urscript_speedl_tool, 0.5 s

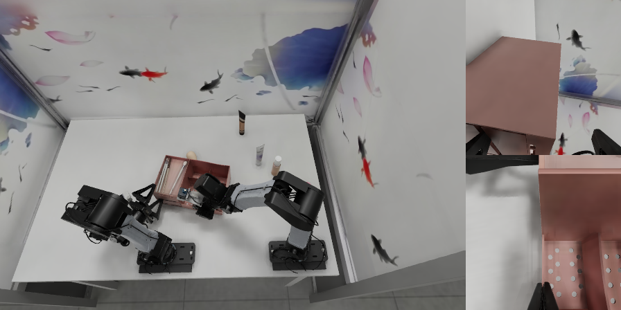R -161 950 352, -63 77 13, 20 0 98, 3. L -295 887 376, 48 13 87, -4 -99 16, 95. Camera 990, -2 85 52, 100 2 0

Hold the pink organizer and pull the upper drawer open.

speedl(in_tool([-0.005, -0.001, 0.001, 0.00, -0.02, 0.00]), a=5) # right
rq_move(255) # right
speedl(in_tool([-0.004, 0.015, -0.008, -0.09, 0.00, 0.06]), a=5) # left
rq_move(0) # left
